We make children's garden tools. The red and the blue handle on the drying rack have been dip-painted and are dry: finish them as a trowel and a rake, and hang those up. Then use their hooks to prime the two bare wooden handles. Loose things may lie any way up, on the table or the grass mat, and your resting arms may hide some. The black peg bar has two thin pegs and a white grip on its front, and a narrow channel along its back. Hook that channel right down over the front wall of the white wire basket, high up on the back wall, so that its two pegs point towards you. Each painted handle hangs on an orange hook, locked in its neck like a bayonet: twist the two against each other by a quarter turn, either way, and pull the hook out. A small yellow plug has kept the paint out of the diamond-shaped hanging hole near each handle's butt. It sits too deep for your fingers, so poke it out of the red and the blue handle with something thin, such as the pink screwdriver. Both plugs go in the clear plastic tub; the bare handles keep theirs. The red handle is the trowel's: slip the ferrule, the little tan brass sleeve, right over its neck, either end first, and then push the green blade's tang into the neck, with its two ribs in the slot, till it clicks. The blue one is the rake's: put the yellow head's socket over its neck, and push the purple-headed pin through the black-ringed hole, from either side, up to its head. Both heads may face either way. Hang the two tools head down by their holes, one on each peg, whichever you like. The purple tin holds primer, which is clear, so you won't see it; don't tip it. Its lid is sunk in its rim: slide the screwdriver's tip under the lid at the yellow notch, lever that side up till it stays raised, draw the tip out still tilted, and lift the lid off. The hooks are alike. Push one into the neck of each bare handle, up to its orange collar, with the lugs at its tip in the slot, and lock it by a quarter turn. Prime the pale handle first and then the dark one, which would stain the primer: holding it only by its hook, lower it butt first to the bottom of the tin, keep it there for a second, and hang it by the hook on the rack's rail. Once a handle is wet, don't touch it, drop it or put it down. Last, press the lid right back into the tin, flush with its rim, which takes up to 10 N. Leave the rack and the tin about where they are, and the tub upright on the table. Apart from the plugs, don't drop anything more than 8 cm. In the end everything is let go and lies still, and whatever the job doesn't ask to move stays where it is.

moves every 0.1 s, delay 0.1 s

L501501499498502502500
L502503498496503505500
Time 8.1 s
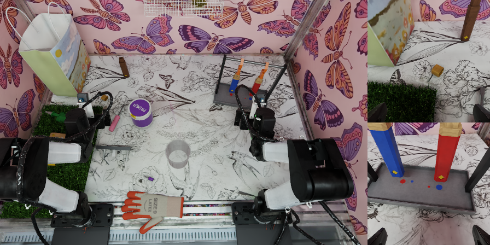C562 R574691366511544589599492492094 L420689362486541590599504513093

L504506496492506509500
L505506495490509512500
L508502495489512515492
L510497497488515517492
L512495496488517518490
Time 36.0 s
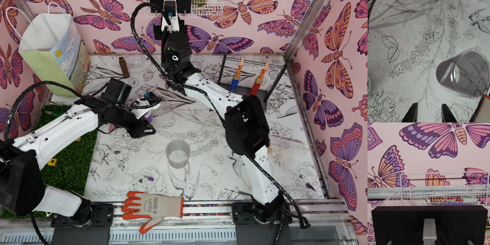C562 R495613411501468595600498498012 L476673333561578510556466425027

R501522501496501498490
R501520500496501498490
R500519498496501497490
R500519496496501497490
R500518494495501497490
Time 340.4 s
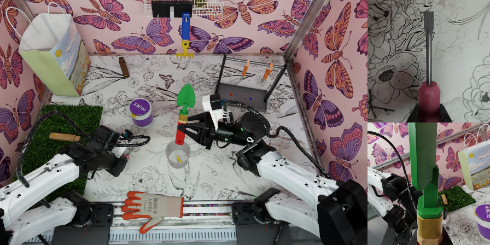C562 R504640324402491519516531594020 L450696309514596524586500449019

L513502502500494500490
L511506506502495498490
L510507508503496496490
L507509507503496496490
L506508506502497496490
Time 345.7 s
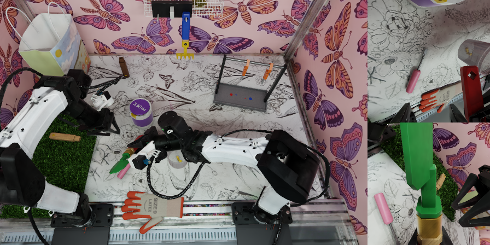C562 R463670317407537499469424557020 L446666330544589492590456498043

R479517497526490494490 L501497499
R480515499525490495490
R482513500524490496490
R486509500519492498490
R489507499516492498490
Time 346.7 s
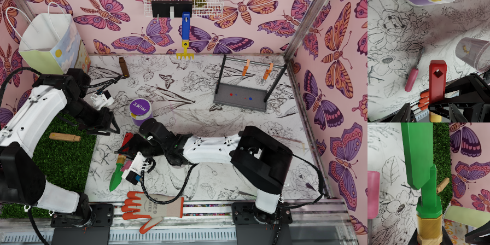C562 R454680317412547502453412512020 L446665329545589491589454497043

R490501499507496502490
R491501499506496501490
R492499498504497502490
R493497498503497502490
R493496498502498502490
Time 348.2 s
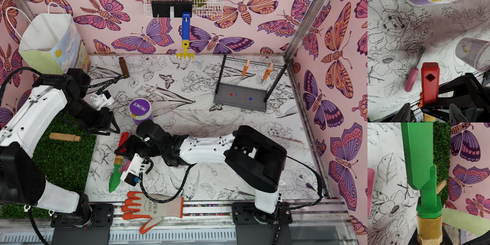C562 R451681317411546502454411504020 L446665329545589491589454497043

hold
L503505504503499500500
L507510508505499500500
L511517505504499500500
L513522499501500500500
L513521496
L509514498
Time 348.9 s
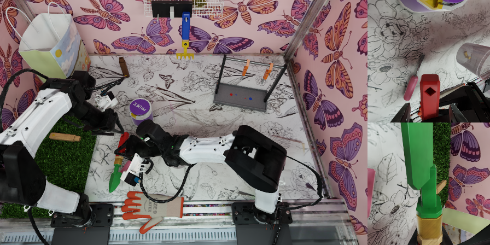C562 R451681317411546502454411504020 L450670331545589493589454496043

L507512498
L506511498
L506512495
L506512495
L505509496
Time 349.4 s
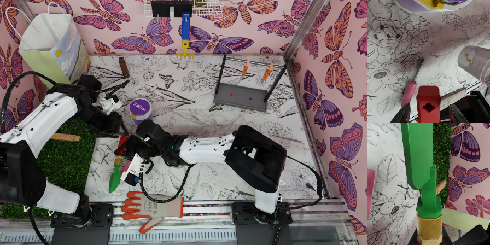C562 R451681317411546502454411504020 L452674331546589494589454496043

L504508494499501500500
L504508493
L504510490497502500500
L503509490497502500500
L502507492
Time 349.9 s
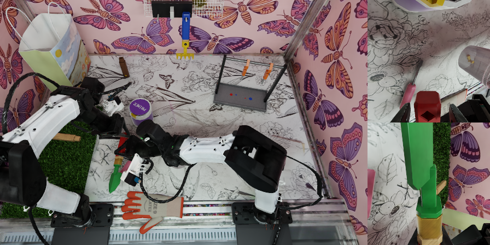C562 R451681317411546502454411504020 L453675330545589494589454496043

L502506493
L502506493
L502506493
L501505494
L501503497
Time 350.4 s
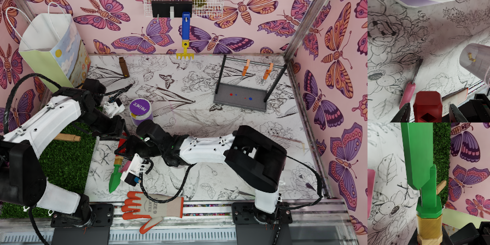C562 R451681317411546502454411504020 L453677329545589492589454496043

hold
hold
hold
L500500500500500500460
L500500500500500500460
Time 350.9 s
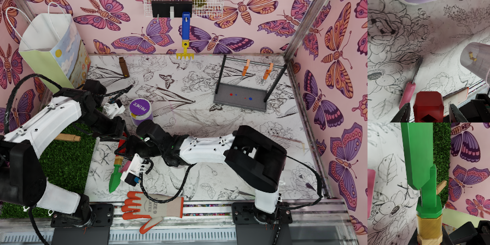C562 R451681317411546502454411504020 L453677329545589492589455496025

L500500500500500500476
L500500499500500500475
L500500500500500500475
hold
R500500500500500500516
R500500500500500500516
R500500500500500500514
hold
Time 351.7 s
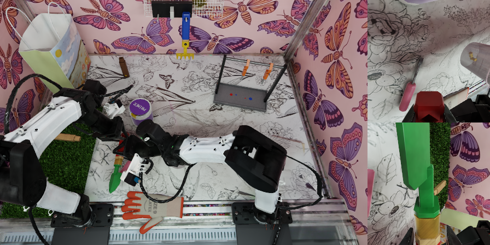C562 R451680317411546502454411504034 L453677329545589492589454496026

R501502499
R501502499
R501502499
R501502499
R501502499
R501502499
R501502499
R501502500
R501502500
R501502500
R501502500
R505501501
R509501502
R517497502499500499500
R522489502
R525481501
R527480502
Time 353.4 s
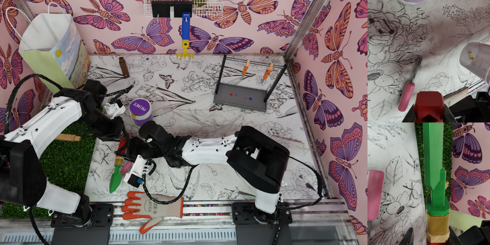C562 R455681315412547500453412504034 L454677328546589492589454496026

R521483502
R516487502
R510492501 L497500503503501502490
R508495501 L496500507505502504490
R506495501 L493499512509504506490
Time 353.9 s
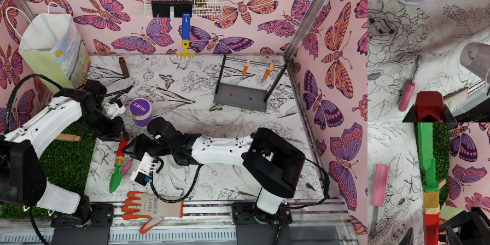C562 R459677316411547500453412504034 L453677329545589492589455495026

R506494501 L492498518513505508490
R506493502 L492493527517507510490
R505494502 L492488534521507512490
R503496502 L495479542525506512490
L497475546526505513490
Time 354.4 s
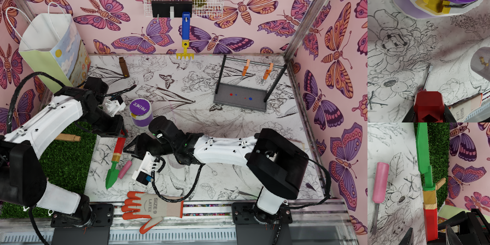C562 R461675316411546501454411504034 L452677334534594502593466484026

L502468547527503512490
L505462548528501511490
L504466540523499508490
L505463540523497506490
L507459540524495505490
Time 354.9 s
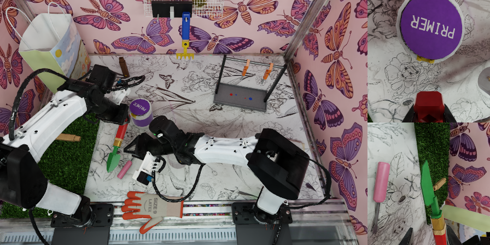C562 R461676316412547500453412504034 L454671343524595520594481473026

L509459539523495504490
L511455540525494503490
L511452541525493503490
L511453540525493502490
L512450541525493501490
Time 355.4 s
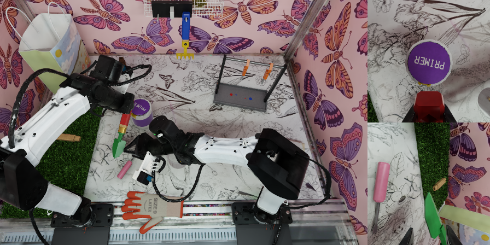C562 R461676316412547500453412504034 L460661352519590539596492472026

L512450541526492501490
L512452540525492500490
L514451540525491499490
L514449541525491499490
L514449539525491498490
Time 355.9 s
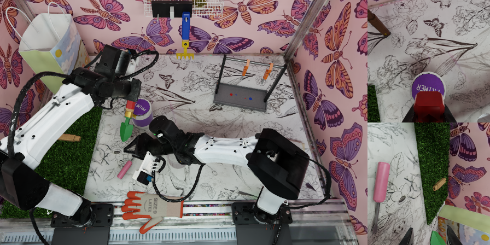C562 R461676316412547500453412504034 L466649361515579560597501475026

L515446539526490497490
L515445539527489496490
L513447536526489496490
L514445537528489495490
L514443537529488494490
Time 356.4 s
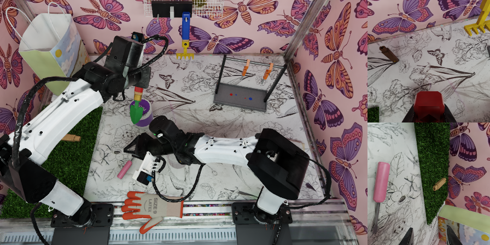C562 R461676316412547500453412504034 L473639370510564576598505482026

L512447533526489493490
L513444534528488492490
L513441534530487492490
L515440535532487491490
L516441532532487490490
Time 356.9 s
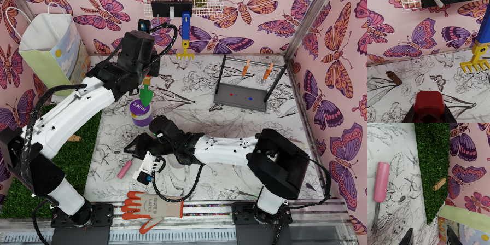C562 R461676316412547500453412504034 L481630379505545589599506492026

L509448524527489491490
L507452522524491492490
L506454521522492492490
L505458518520493493490
L503465517516495494490
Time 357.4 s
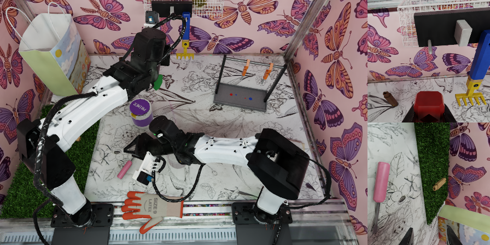C562 R461676316412547500453412504034 L486625387500529596600502500026

L500471515513496495490
L498472515511496495490
L499473514511497495490
L497474514510497495490
L495475512510497495490
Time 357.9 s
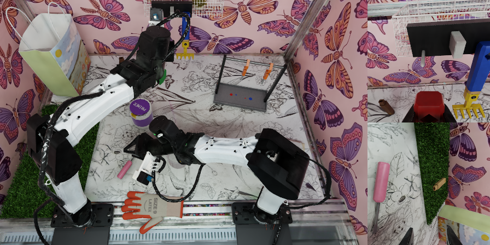C562 R461676316412547500453412504034 L488625390499526596600502500026

L495475513510497494490
L495475513510497494490
L497474513510497494490
L497474510509498495490
L498473508509498495490
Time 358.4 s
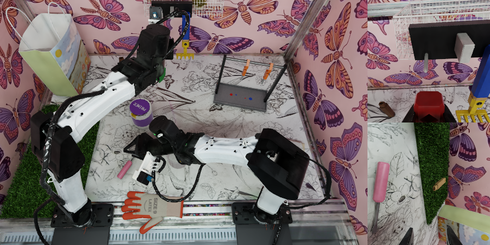C562 R461676316411546500454412504034 L487626393498526597600502502026

L497474506509498495490
L497475506509498495490
L497477505508498495490
L497477505508498495490
L498478505508498495490
